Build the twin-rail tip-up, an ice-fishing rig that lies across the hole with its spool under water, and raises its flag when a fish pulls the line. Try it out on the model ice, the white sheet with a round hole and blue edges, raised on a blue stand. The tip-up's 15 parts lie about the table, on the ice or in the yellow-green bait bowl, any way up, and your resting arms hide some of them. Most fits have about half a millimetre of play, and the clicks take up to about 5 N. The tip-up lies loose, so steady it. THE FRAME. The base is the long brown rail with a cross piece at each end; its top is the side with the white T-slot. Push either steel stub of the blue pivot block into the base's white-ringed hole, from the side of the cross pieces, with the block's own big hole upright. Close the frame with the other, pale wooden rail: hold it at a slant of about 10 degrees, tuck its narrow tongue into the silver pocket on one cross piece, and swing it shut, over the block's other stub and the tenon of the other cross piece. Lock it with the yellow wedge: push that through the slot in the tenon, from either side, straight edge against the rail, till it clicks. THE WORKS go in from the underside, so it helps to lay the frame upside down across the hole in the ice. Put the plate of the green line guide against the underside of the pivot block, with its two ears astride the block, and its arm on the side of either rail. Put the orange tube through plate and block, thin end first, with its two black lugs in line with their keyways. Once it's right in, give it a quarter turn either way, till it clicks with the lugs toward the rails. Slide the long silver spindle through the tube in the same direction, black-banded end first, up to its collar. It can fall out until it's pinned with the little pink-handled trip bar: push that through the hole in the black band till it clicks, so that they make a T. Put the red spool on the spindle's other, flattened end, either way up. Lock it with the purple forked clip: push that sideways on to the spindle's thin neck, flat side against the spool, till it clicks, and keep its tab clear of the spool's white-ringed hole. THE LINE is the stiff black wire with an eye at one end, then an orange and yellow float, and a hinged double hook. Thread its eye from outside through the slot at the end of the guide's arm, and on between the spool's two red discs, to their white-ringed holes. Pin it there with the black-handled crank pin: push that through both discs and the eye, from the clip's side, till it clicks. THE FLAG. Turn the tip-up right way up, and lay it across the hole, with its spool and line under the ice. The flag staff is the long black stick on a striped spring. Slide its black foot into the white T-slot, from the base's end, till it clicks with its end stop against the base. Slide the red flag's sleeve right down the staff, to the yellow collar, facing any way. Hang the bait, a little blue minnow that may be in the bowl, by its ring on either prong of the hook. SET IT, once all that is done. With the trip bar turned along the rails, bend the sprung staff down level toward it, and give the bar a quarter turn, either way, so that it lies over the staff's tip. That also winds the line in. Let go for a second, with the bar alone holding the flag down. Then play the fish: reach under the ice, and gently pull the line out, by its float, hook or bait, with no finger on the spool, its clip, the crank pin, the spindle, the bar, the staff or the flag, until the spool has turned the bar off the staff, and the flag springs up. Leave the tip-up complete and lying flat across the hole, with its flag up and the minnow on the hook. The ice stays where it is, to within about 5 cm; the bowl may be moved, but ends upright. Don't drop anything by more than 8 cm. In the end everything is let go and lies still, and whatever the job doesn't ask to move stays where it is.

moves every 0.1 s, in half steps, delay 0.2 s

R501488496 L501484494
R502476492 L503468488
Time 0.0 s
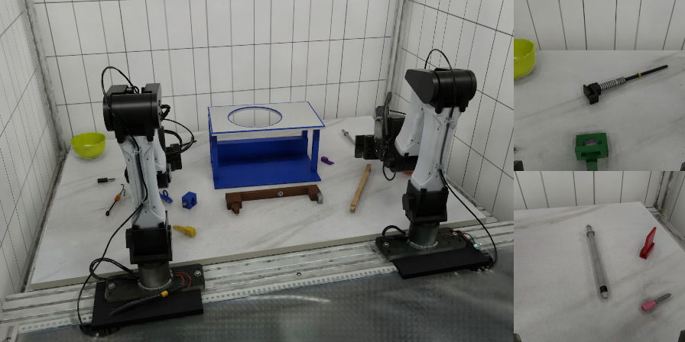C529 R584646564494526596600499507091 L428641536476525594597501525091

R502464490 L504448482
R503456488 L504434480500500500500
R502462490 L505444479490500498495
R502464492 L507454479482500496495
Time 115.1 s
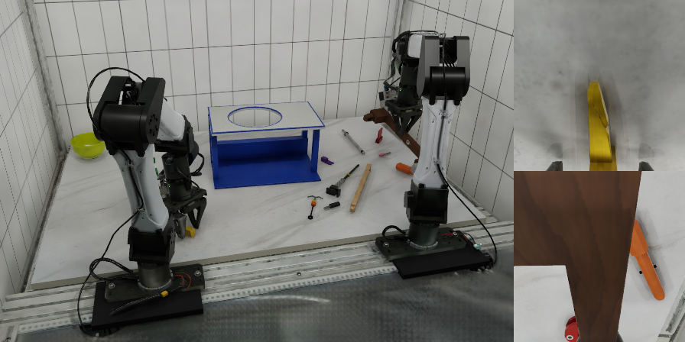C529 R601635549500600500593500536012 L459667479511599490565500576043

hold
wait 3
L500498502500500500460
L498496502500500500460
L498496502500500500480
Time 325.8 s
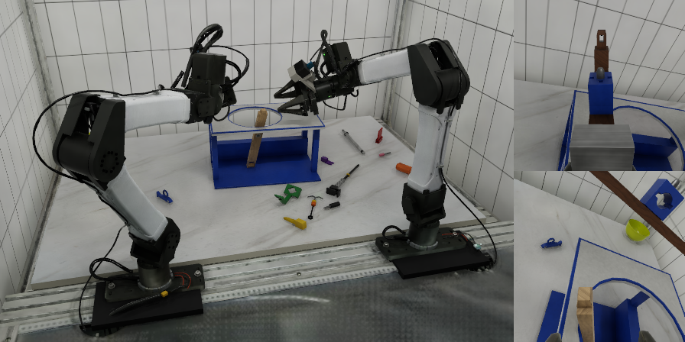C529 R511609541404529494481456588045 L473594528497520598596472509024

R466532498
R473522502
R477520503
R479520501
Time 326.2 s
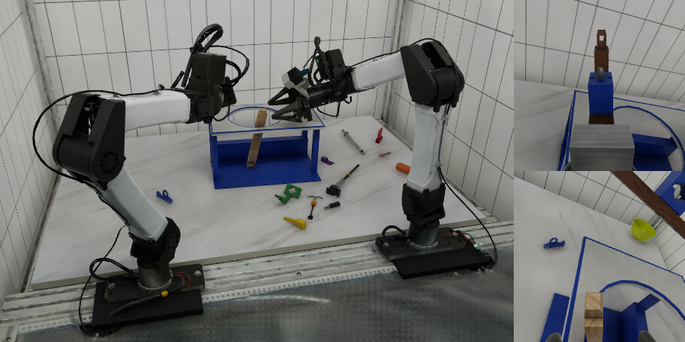C529 R507613540405529493480456588045 L473594528497520598596472509024

R480520500
R478522499
R480522500
R480522500
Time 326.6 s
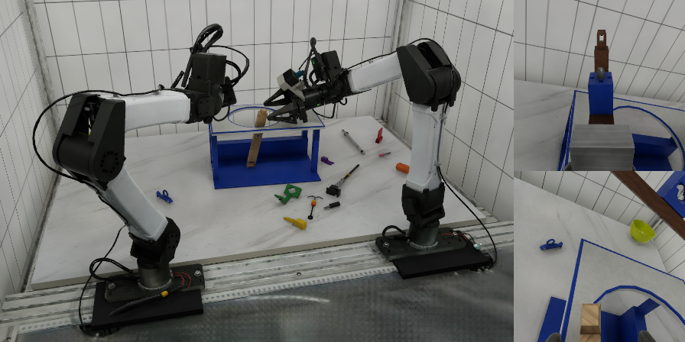C529 R504614540404528493481456588045 L473594528497520598596472509024

R486518499
R490514500
R494512501
R494514499
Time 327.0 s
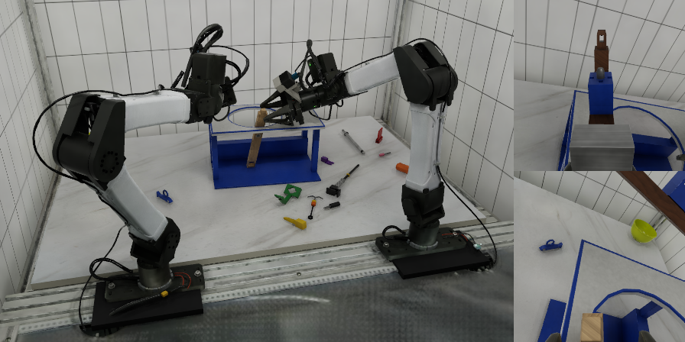C529 R502615540404529493481456588045 L473594528497520598596472509024

R494514499
R494514499
R494514499
R494514499
R496514499
R498512500
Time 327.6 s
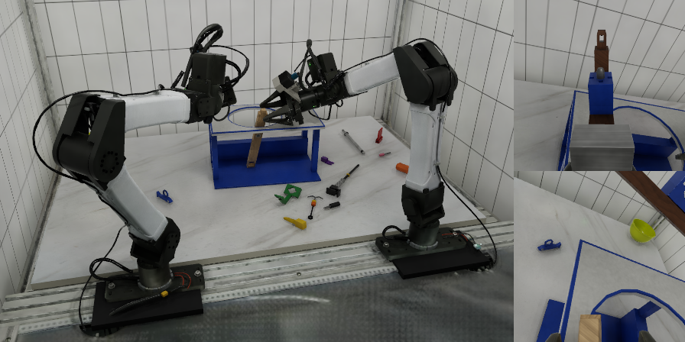C529 R502615540404529494481456588045 L473594528497520598596472509024

R498512498
R498512498
R498512498
R496512499
R498512500
R498510500
R498508500
R498508500
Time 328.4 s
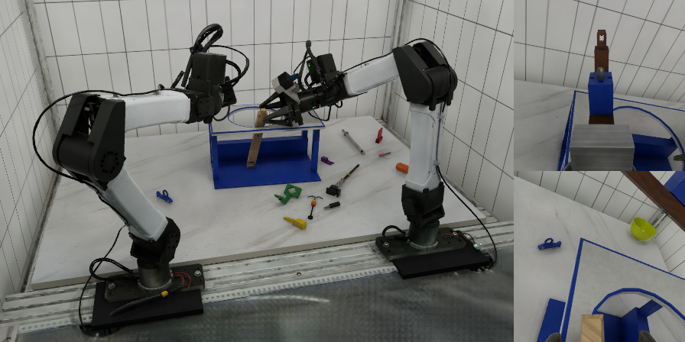C529 R502616540405529494481456588045 L473594528497520598596472509024

R498508498
R498506498
R498504500
hold
R498500500500500500460
R498500500500500500460
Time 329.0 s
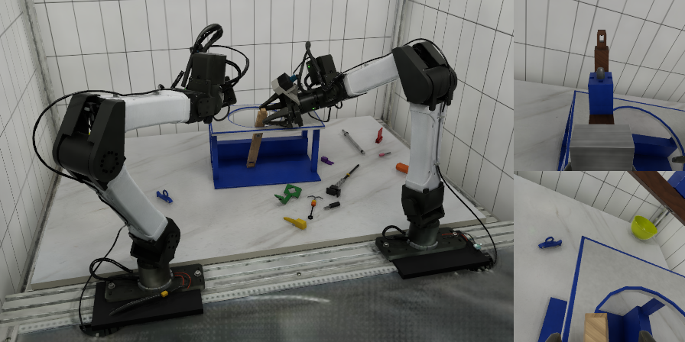C529 R502617540405530495481457588045 L473594528497520598596472509024

R498500500500500500477
R500500500500500500489
R500500500500500500489
R498500500500500500489
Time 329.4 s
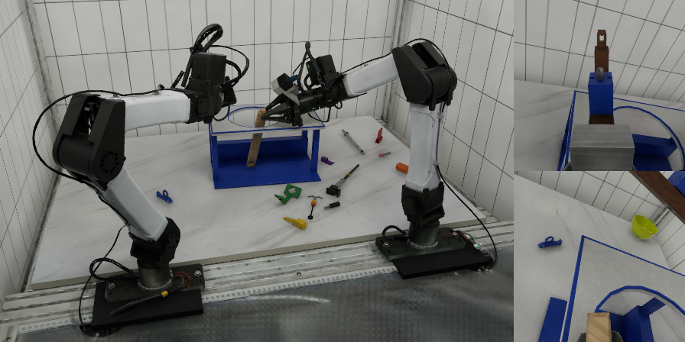C529 R502617540405530495481457588012 L473594528497520598596472509024

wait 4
R500482498
R501462496
R501446494
R502428492
R504414491
R507406489
R507390485505500505490
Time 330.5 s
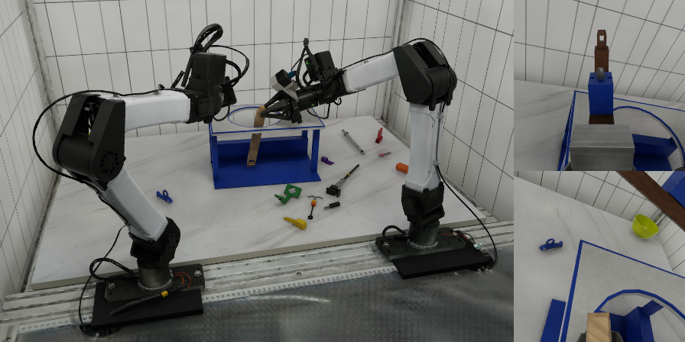C529 R501613540405531494481459589012 L473594528497520598596472509024

R510380482505498505490
R511360478
R512346472
R516338467
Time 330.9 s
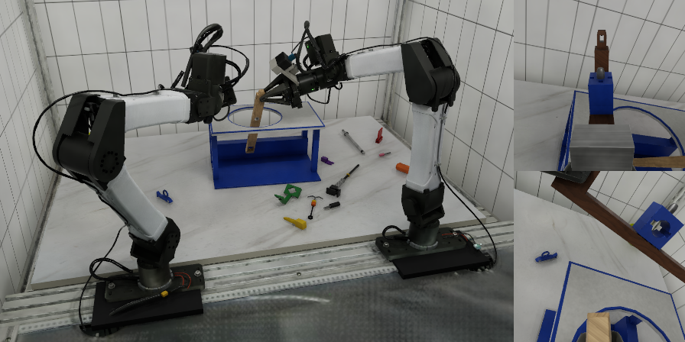C529 R501602540405530494481458589012 L473594528497520598596472509024

R519340463
R523358460495502497490
R525378461487504493490
R538430457473514484490
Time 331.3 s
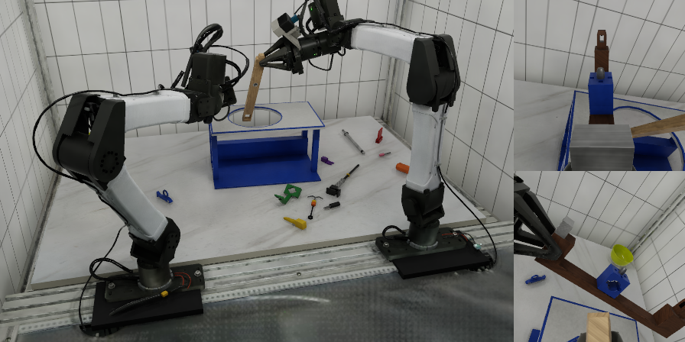C529 R501572538404526496483452586012 L473594528497520598596472509024

R549470456460524477490
R563496449455532473490
R575488439456536476490
R584470435463538481490
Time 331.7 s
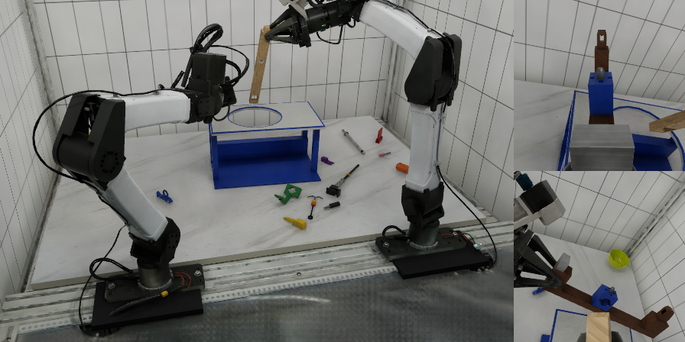C529 R505565534406534499487466593012 L473594528497520598596472509024

R589464434467538484490
R581482450467538484490
R573504467465538482490
R568520480464538480490
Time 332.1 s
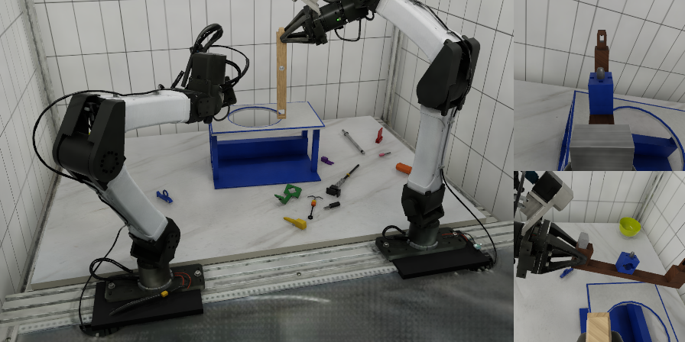C529 R516562526410543509502484599012 L473594528497520598596472509024

R569526487464538480490
R569520485467538482490
R568512482472534486490
R562502479480530489490
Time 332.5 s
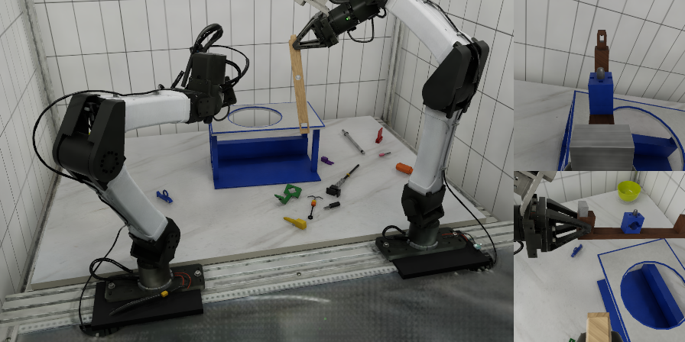C529 R522568524418556513518502598012 L473594528497520598596472509024

R547494482489520495490
R541492483491518496490
R538492484493516496490
R538494484493514496490
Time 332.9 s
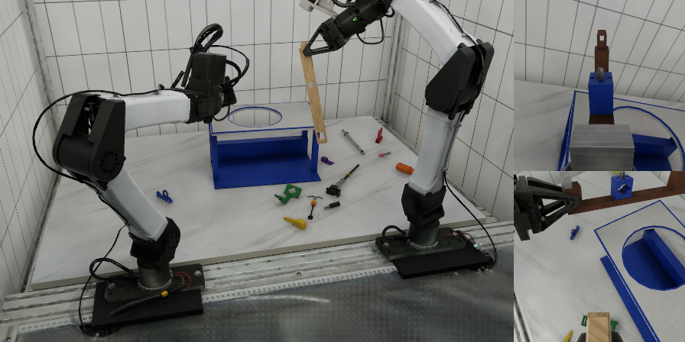C529 R528570523423562517529511595012 L473594528497520598596472509024

R538492484495514497490
R538490484495514497490
R537490482495514497490
R535488483496512499490
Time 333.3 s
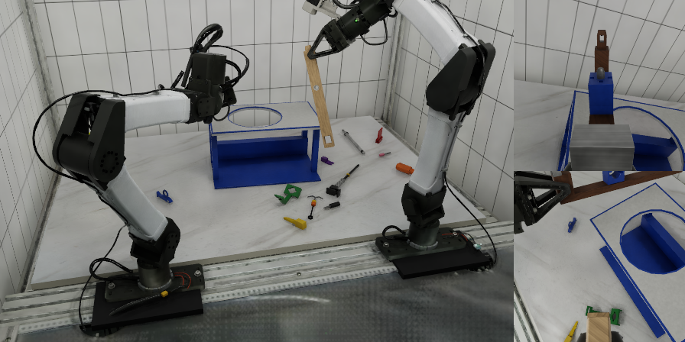C529 R531572523427566518535515592012 L473594528497520598596472509024

R528484486500508500490
R524482485503506503490
R520480486503504503490
R519480488505504503490
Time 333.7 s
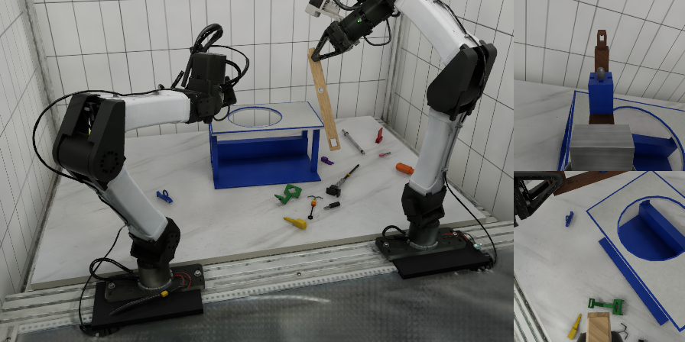C529 R532573522429568518539517590012 L473594528497520598596472509024

R517482487505502503490
R517482487
R517482487
R517482489
R517482489
R515486489
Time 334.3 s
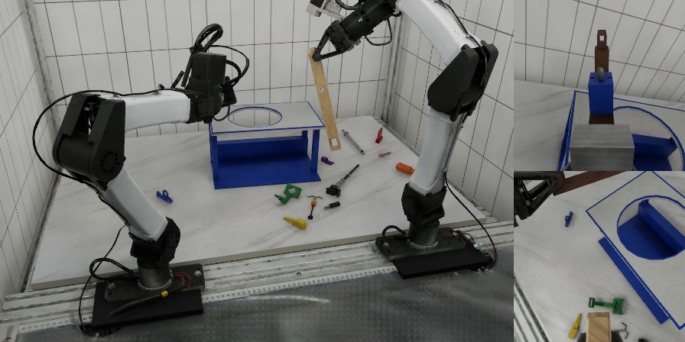C529 R533573522429568519540517590012 L473594528497520598596472509024

R510488490
R510490492
R510490492
R510490492
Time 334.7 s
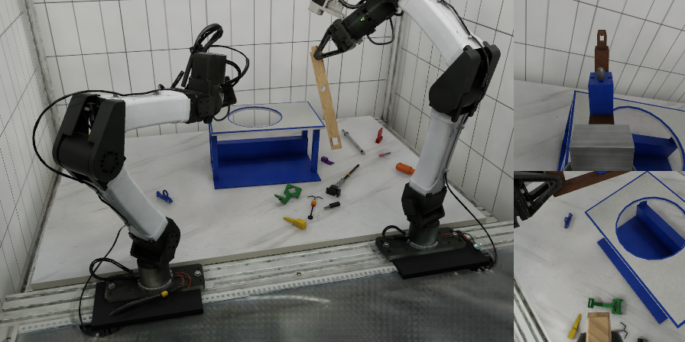C529 R534572522429567520541517590012 L473594528497520598596472509024

R510490492
R510490492
R510490492
R508490492
R504492493
R501494496
hold
R517510498491510496490
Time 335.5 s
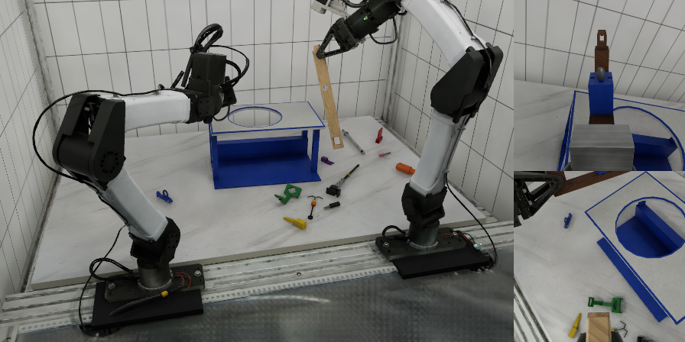C529 R535571521428567521541516590012 L473594528497520598596472509024

R534520495482522490490
R548536507474532486490
R551546518471538485490
R553556528469542485490
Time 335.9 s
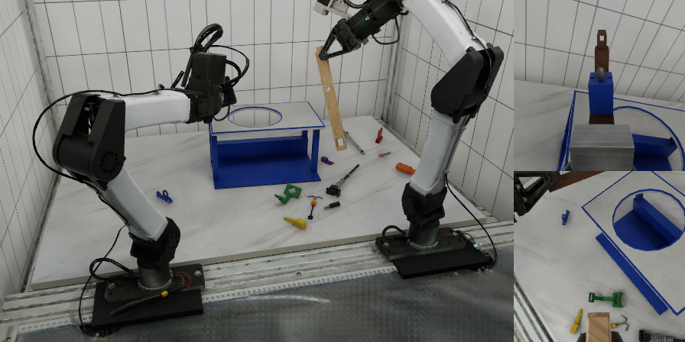C529 R538573521432570522548520586012 L473594528497520598596472509024

R550562532467544484490
R550564532467544484490
R552562532467544484490
R555562531467544484490
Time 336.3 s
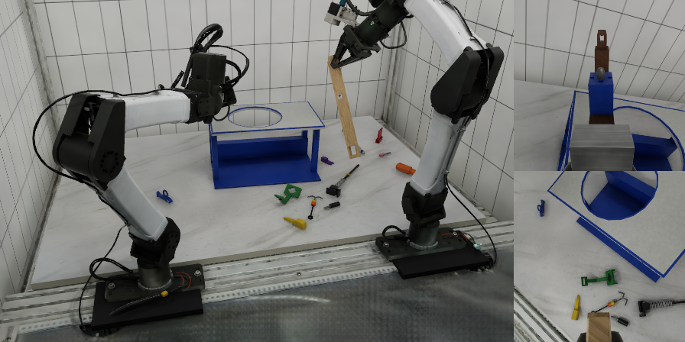C529 R547580525442577525566527570012 L473594528497520598596472509024

R555566529467544484490
R551576530463542483490
R548582531461540483490
R548588533461540483490
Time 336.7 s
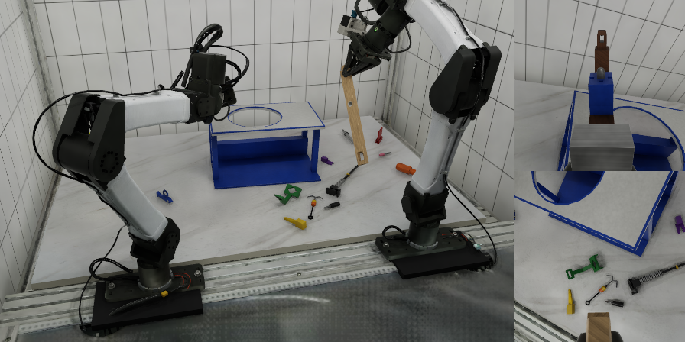C529 R555587529453584525581531550012 L473594528497520598596472509024

R548592533459538483490
R534568522470526487490
R534566520470526487490
R538572515469528485490
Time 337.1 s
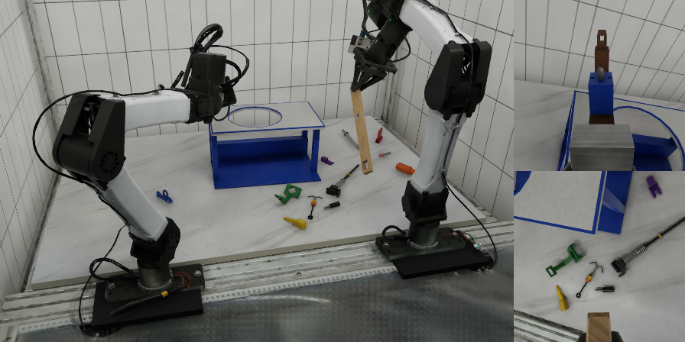C529 R562599535463591518591531528012 L473594528497520598596472509024

R532560511472524488490
R537568510468526487490
R543572510466528486490
R554584504461532483490
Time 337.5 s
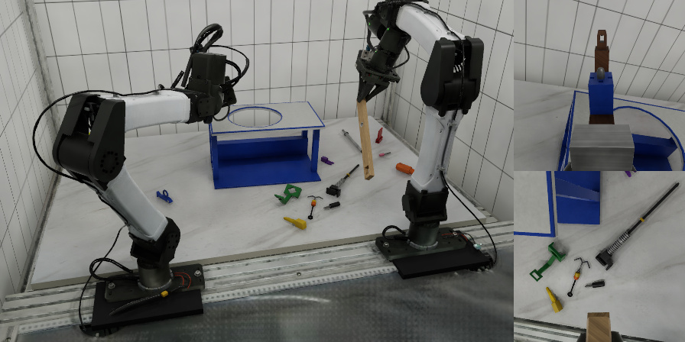C529 R567606537469594511595529514012 L473594528497520598596472509024

R557592501457534482490
R553594502457534482490
R548594505457532482490
R532570503468524487490
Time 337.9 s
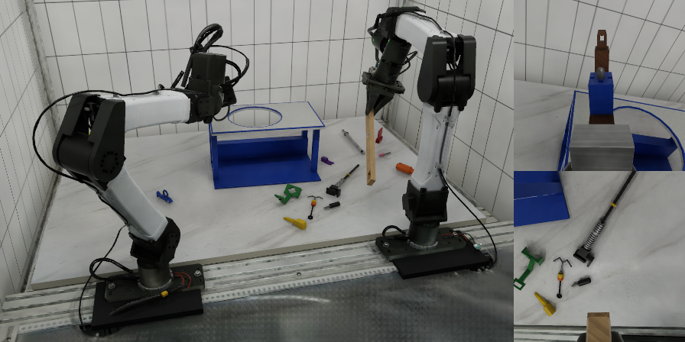C529 R575618538476597499597523492012 L473594528497520598596472509024

R525572508468520487490
R522576511466520488490
R522576511466518488490
R524586510464518488490
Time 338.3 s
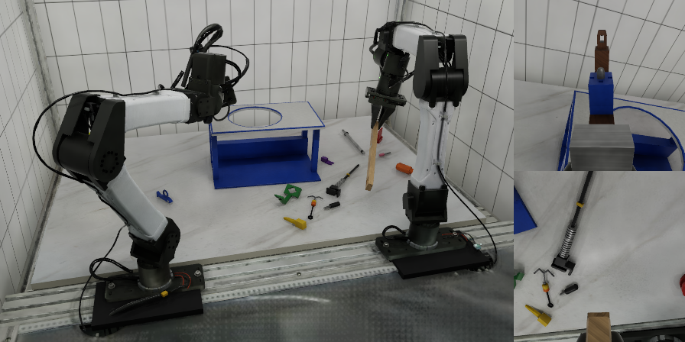C529 R579627540480598490596517480012 L473594528497520598596472509024

R523584505464518488490
R520574500468516489490
R519572496472514490490
R516564491476510490490
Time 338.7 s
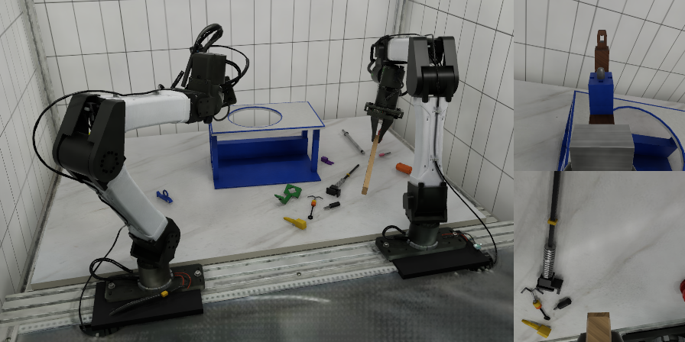C529 R582639544483596477595510469012 L473594528497520598596472509024

R513558487479508491490
R512554484479506493490
R510540482481504494490
R508536483483504494490
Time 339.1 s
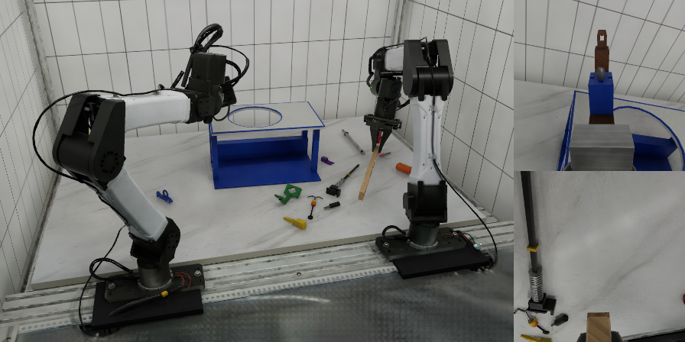C529 R583648545484594471593505464012 L473594528497520598596472509024

R506534481485502495490
R507536477484502496490
R505538477484500496490
R507536479484500496490
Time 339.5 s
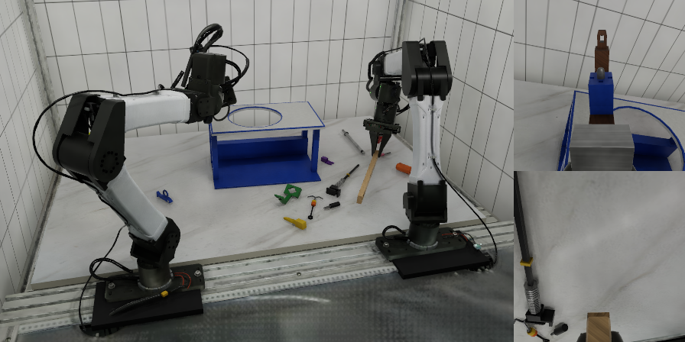C529 R584650546484594471593504463012 L473594528497520598596472509024

R506536481484500496490
R505532479484500496490
R505528477484500496490
R505522477484500496490
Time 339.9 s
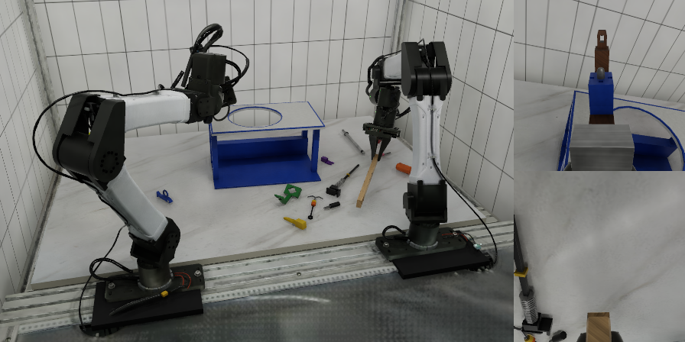C529 R584654546484594471593504463012 L473594528497520598596472509024

R505518477484500496490
R505518477484500496490
R506518475484500496490
R506516475484500496490
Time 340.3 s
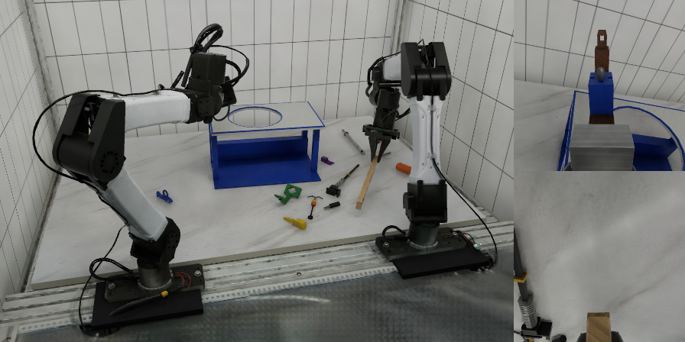C529 R584654546484595471593504463012 L473594528497520598596472509024

R506516473482500496490
R506516475482500496490
R506516475482500496490
R506516475482500496490
R506514475484500496490
R506514475484500496490
R506512475484500496490
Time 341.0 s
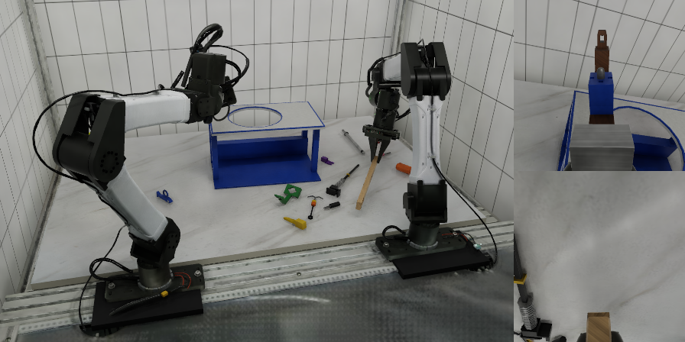C529 R584655546485594471593504463012 L473594528497520598596472509024

R505510477486500497490
R505510477486500497490
R503508476486500497490
R503508476486500497490
R503508476486500497490
R503508476486500497490
R503508476486500497490
R503508478486500499490
R502504482490500500490
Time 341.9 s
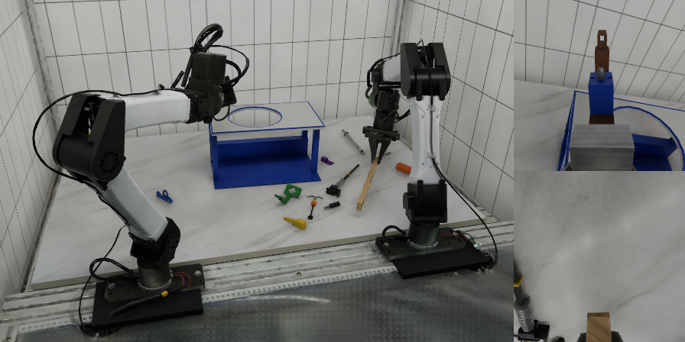C529 R584656545485594469593502462012 L473594528497520598596472509024

R501502488
R502498492
R501498496
R501496496
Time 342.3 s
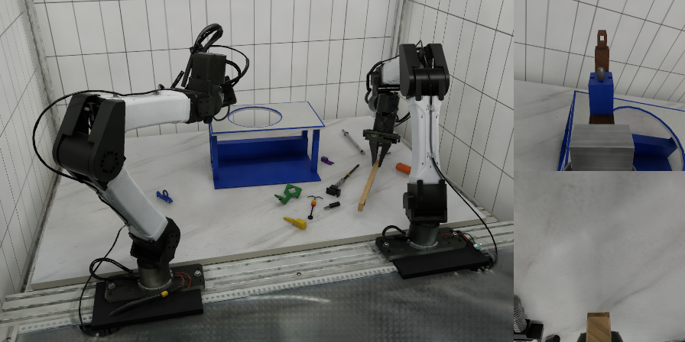C529 R584657543486593465593500462012 L473594528497520598596472509024

R501496496
R501506496
R500518498
R500526498
R501532504500500500490
R500526508
R499524512
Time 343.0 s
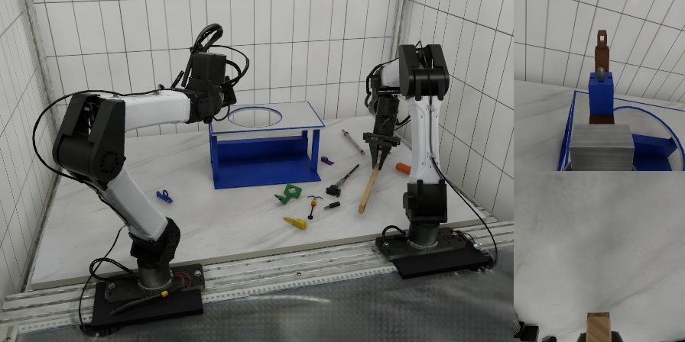C529 R584660542486592463593499462012 L473594528497520598596472509024

R500520510
R500522510
R500518508
R500518508
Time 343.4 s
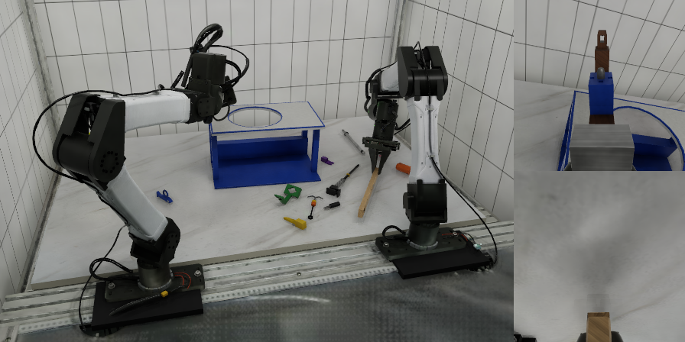C529 R584662542486592463593499462012 L473594528497520598596472509024

R500520508
R500520508
R500516508
R500510508
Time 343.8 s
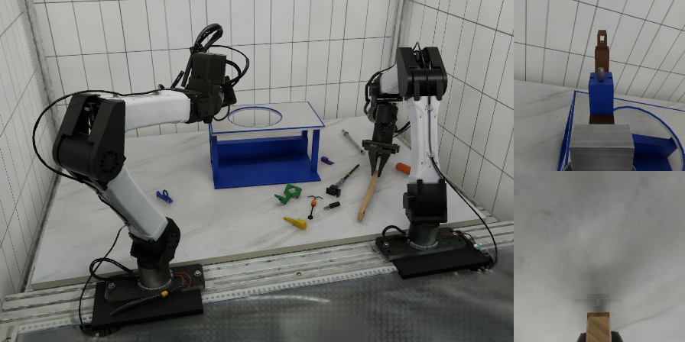C529 R584665542486592463593499462012 L473594528497520598596472509024

R500506508
R500504508
R501504506
R501504506
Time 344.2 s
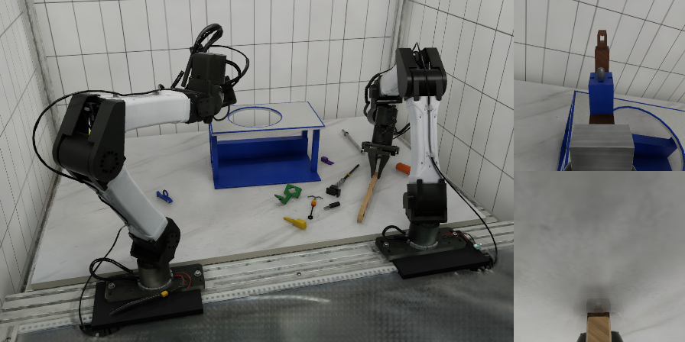C529 R584666542486592463593499462012 L473594528497520598596472509024

R501504506
R501504506
R501504506
R501502506
R501502504
hold
R500500502500500500519
R500500502500500500519
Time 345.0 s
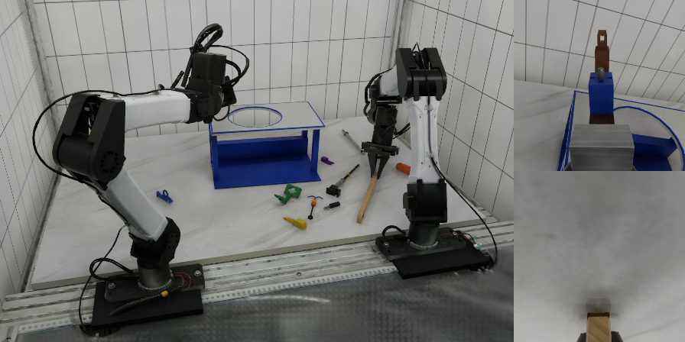C529 R584666543486592464593500462012 L473594528497520598596472509024

R500500502500500500516
hold
hold
hold
